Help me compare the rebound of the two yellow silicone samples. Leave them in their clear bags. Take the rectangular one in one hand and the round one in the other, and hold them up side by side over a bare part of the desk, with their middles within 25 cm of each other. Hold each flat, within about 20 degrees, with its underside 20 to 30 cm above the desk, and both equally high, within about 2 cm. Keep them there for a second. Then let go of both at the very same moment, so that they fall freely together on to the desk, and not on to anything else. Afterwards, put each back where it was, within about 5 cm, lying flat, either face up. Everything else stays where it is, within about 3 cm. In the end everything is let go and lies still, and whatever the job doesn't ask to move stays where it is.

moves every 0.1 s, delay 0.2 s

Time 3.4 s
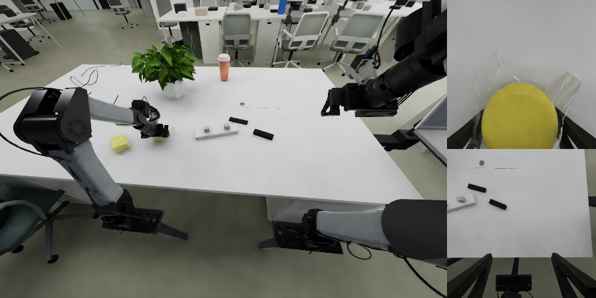C553 R583570330505589546600499491092 L407644382499588547600500501092

L499493508
L499493508502500500460
L499494506502500500460
L500496504501500500474
L500498501500500500476
L500498501500500500476
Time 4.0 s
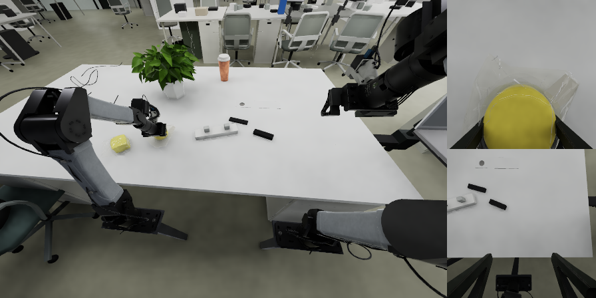C553 R583570330505589546600499491092 L407642384499588548600500501071

L500499500500500500476
L501487498
L502474497
L512453493502503500490
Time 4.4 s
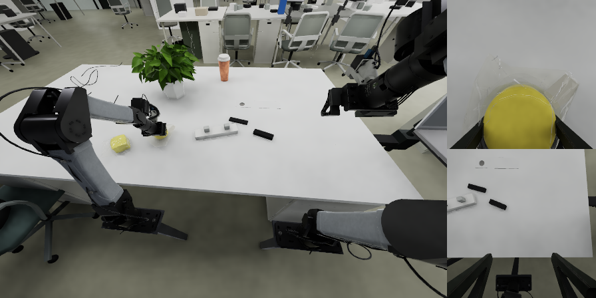C553 R583570330505589546600499491092 L407642384499588548600500501071

L523432491505506500490
L541431483508511500490
L553442476509514499490
L561467463505517499490
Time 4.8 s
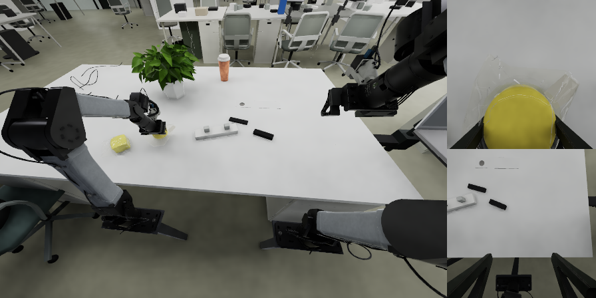C553 R583570330505589546600499491092 L413629378502590544600500496071

L562489452501518500490
L561502447499519500490
L560503447499519500490
L559501448500519500490
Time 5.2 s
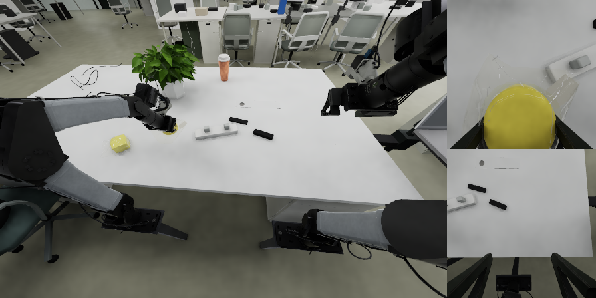C553 R583570330505589546600499491092 L436621367513587547596500473071

L559500448500518500490
L555509450499516500490
L551518452499513501490
L538532462500508501490
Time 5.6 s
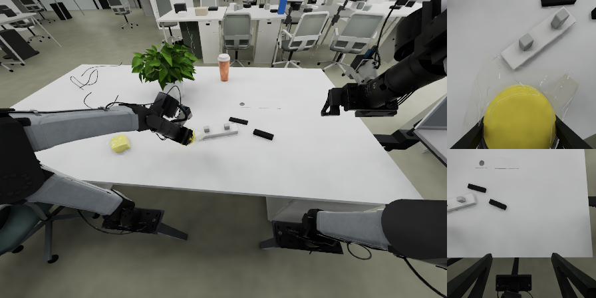C553 R583570330505589546600499491092 L459621351525587542587500450071

L527543470500504501490
L509551479497500503490
L498552484496498504490
L493540490497498503490
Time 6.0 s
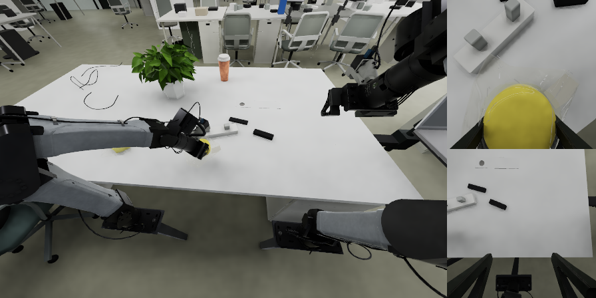C553 R583570330505589546600499491092 L473628343531585542581499441071

L492531491498498503490
L492520492498499503490
L493513493
L493509493
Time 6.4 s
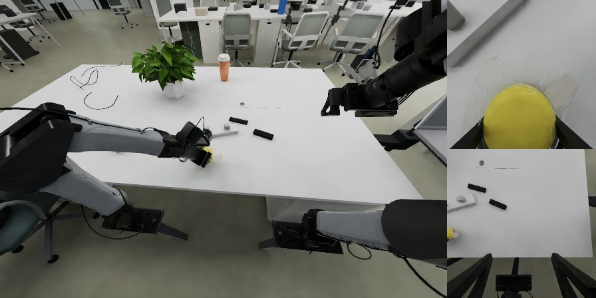C553 R583570330505589546600499491092 L473639341529586541582500442071

L493508494
L493508493
L494508493
L495506495
L497503497
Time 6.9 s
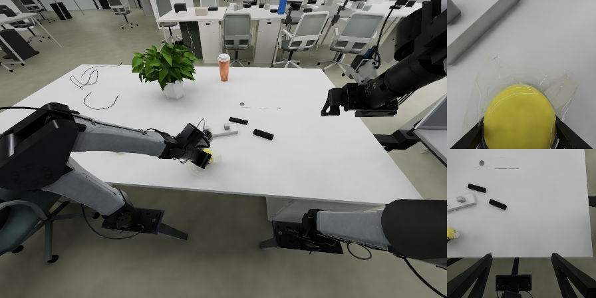C553 R583570330505589546600499491092 L472641340528587540582500442071

L498501499
hold
hold
hold
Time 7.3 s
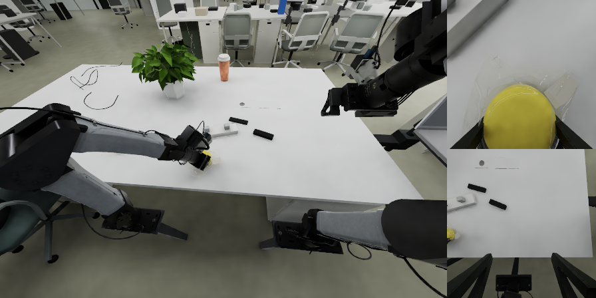C553 R583570330505589546600499491092 L471642339527588540582501443071

L500498500501500499522
L500497500501500499522
R490506500 L497485494500500499517
R479511501 L494472489
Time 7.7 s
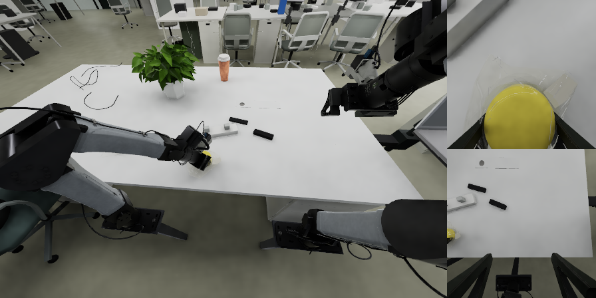C553 R583570330505589546600499491092 L471642339527588540582501443091

R462520500 L489451481501499498500
R452523498501501500500 L487436477503498497500
R446527497501500500500 L471438487504492496500
R445529498502498500500 L458443501506486495500
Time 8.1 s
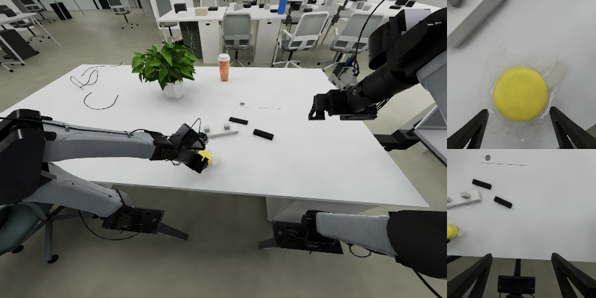C553 R571577331501589545600500498092 L465633331524590536582502443092

R444531498502495499500 L442465517505479496500
R444532498501492499500 L432482526504476497500
R444531498502489499500 L425497526502474499500
R444532499502487499500 L423507519499475501500
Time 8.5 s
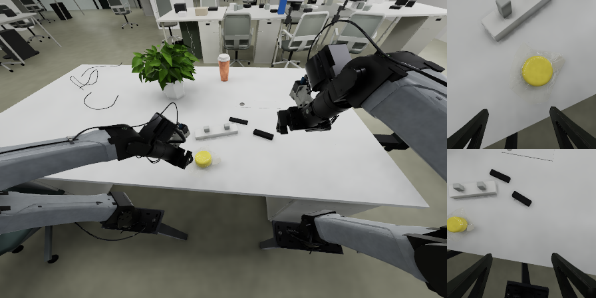C553 R549589331495589545599500512092 L448619334519586546592500461092

R443535500500485499500 L425508518498476500500
R442538500499483499500 L426507519499476500500
R441538500499482498500 L427507520499476499500
R440538498500480498500 L427509519498476499500
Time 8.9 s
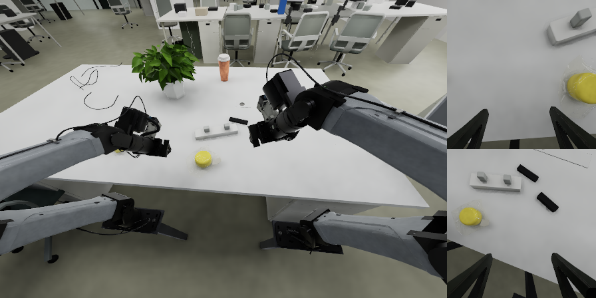C553 R528599332484587546595501532092 L420621342501586550600501496092

R439538498500480499500 L427509520499476499500
R439539497499479498500 L427503524501477499500
R437539496499480498500 L426497529502478499500
R436538496499480499500 L425496530503480499500
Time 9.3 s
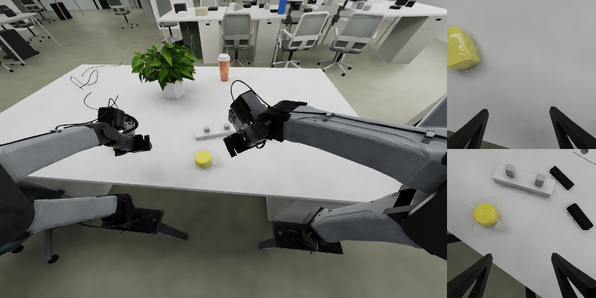C553 R509609333476587543587500549092 L397626346487588545597502524092

R438530498500483500500 L428497529503483500500
R440522501501486501500 L431498526502486500500
R449512503502490503500 L445496522502492500500
R458508503502494503500 L456495519503497500500
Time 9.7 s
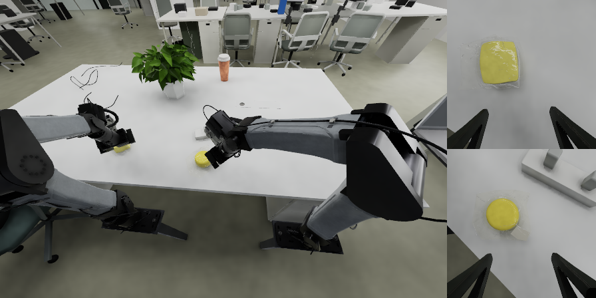C553 R488626332470589535575499566092 L370629355475588539586502550092

R474500502502497502500 L474493514503501500500
R482495503502498502500 L486493511503502500500
R488492503502499503500 L493493509503502500500
R490492504502500502500 L494493508503502500500
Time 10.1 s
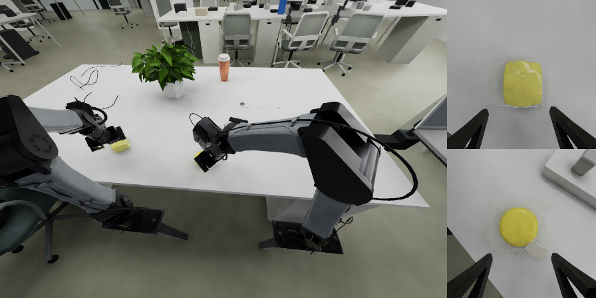C553 R480630332468589533571500570092 L361629358473588538584502554092

R491494503 L494493508503502500500
R491494503 L494493507
R493496502 L495495506
R496498501 L497497504
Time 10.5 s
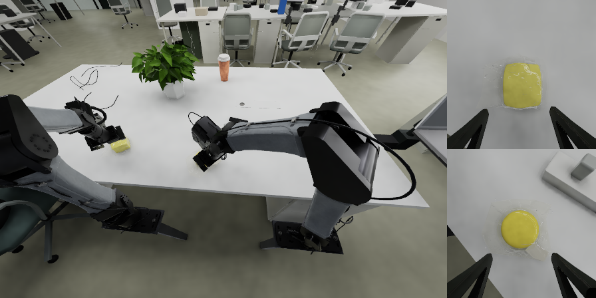C553 R479629333467588534571500570092 L360628359473588540585502553092

R498499501 L499499502
hold
hold
hold
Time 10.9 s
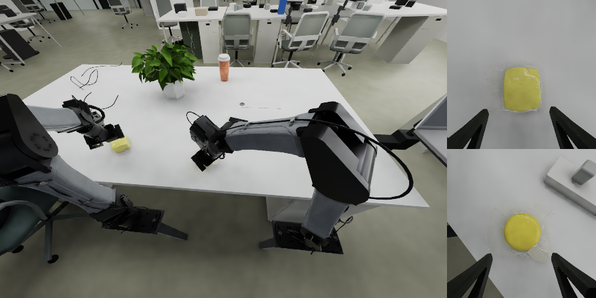C553 R478628333466588534571500571092 L360627360474587541585501552092

hold
R494511508 L499511506
R487521514 L498523513
R486532516 L496534515
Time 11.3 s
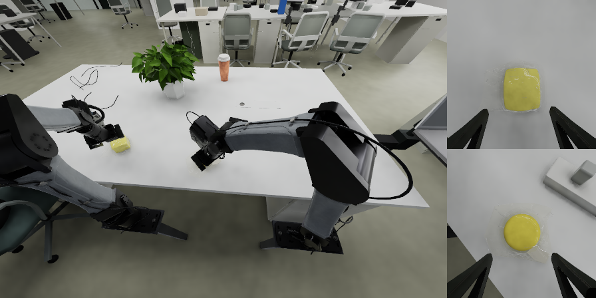C553 R477628334466587535571500570092 L359628361473587542585501552092

R489537514 L496537514497499499500
R492529512 L497529511
R495521510 L498520509
R498509507 L500509506
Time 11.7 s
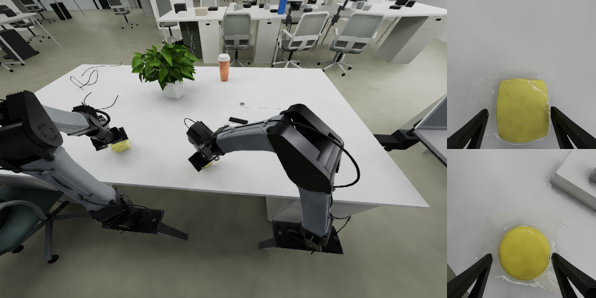C553 R472639338467588534571500570092 L356638365474587541585501552092

R500503506 L502503504
R502500505 L503501502
R502500504 L503501502
R503501503 L503501501
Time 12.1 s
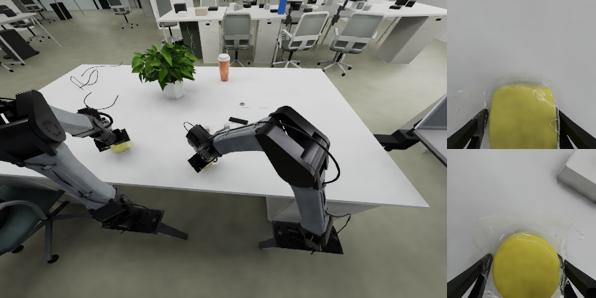C553 R470643339467588534571500570092 L356641367474588541585500553092

R503501503 L503501501
R503501503500499500460 L503501501500500500460
R502501502500499500460 L502501501500500500460
R502501501500499500473 L502501500500500500468
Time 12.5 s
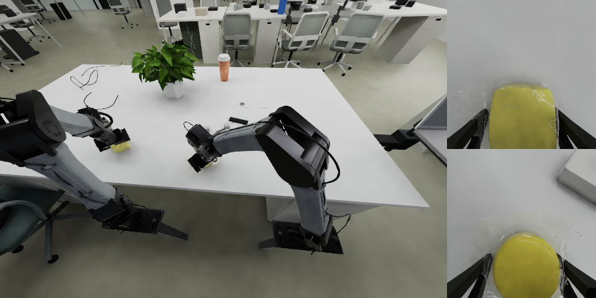C553 R470642339466588534571500570083 L356641367474587541585500553082

R502501501500500500475 L501501499500500500475
R502501500499500500475 L501501499500500500475
R502501499499500500475 L501501499499500500475
R502494499 L501489498
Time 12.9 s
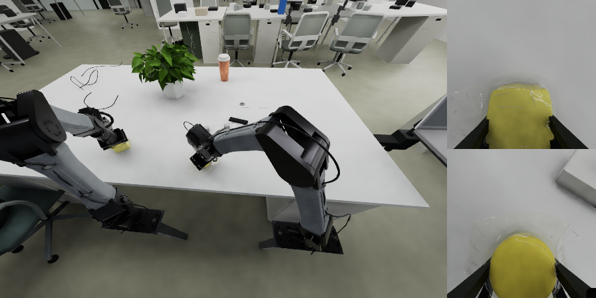C553 R470642340466587535571499570071 L356641367474587542585500553066

R501487498 L501477499
R500475498 L504453499501502500490
R499463499 L506431501503504502490
R496447501502499503490 L516414502507507503490
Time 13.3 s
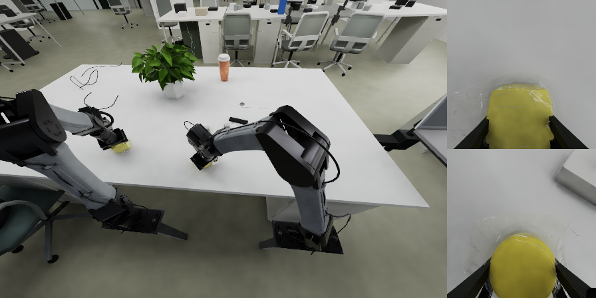C553 R471642339469589533571499570071 L358640365477591536585501553066

R494433504504500505490 L525410503509511504490
R491421506505500507490 L542423495507514503490
R492419505505500507490 L552436491506515503490
R494422503505500507490 L561446486505516502490
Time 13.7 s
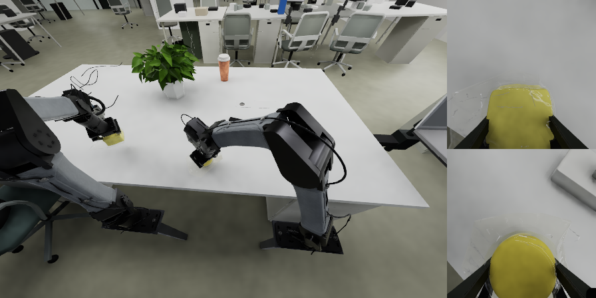C553 R472632339471591531571499570071 L365617363478590539588501547066

R495426502504500506490 L563451484505516501490
R497427501504500506490 L563455481505515501490
R497426501504500506490 L563457480504514500490
R498428500504500506490 L563457480504512500490
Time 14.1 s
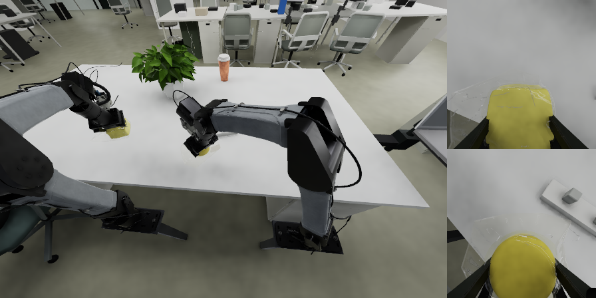C553 R471616339471590531571499570071 L384604358485589543595501531066

R498430500504500506490 L561456481505510500490
R498441500503500505490 L556457482506507500490
R498453500502500504490 L551460482505505500490
R498470500 L537466485505501500490
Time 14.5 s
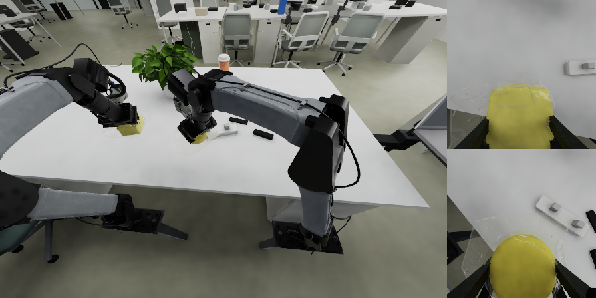C553 R471592340467588534571499570071 L410592351495589545599501511066

R499482499 L526472489505499500490
R499491499 L511481492504497500490
R499494499 L502486495503496500490
R500497498 L496490496503497500490
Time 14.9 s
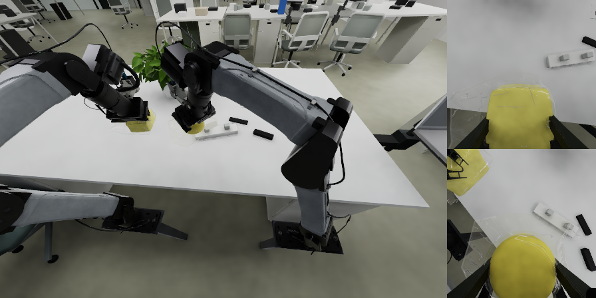C553 R470585340466587535571500570071 L422585348497589546600501506066

R501498498 L496491497503498500490
R501498498 L497492497
R500498498 L497492497
R500498499 L498493497
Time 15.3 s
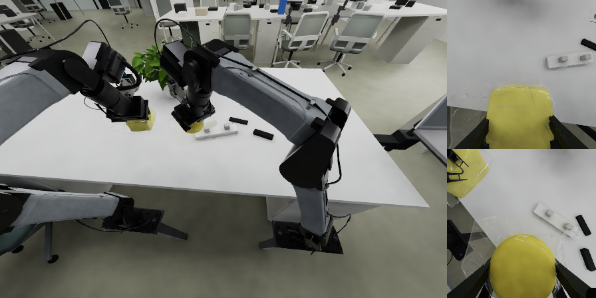C553 R470584340466588534571500571071 L423584347495588547600501508065

L498494497
L499496498
hold
hold
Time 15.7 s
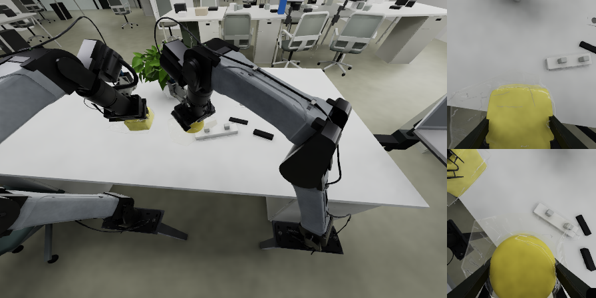C553 R470584340466587534571500571071 L422582346495587549600501508065

hold
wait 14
R500500500500500500521 L500501500499500500528
R500500500500500500521 L500501500499500500528
R500500500500500500517 L500501501500500500520
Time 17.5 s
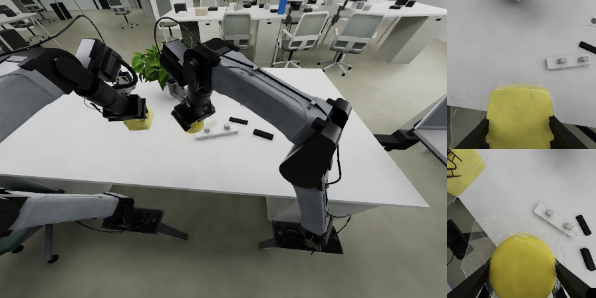C553 R470584340466588534571500571073 L422582346495587549600501509068

hold
hold
hold
hold
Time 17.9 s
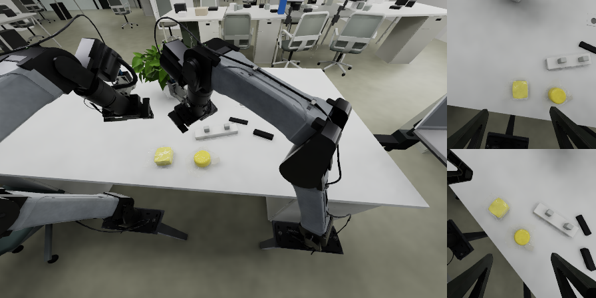C553 R470584340466587534571500571091 L422582346495587549600501509092

hold
hold
hold
hold
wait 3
